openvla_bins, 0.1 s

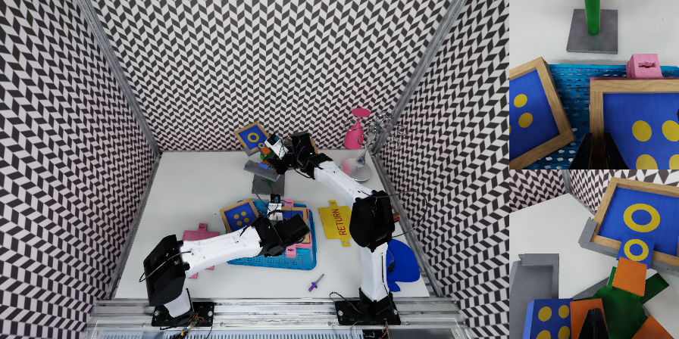R 62 -39 942, -67 -4 74, 58 -65 49, 0. L 63 183 805, 3 -10 99, 100 4 -2, 12. Camera 905, -1 -63 -78

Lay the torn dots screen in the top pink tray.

128 128 128 128 128 128 0 128 128 128 128 128 128 0
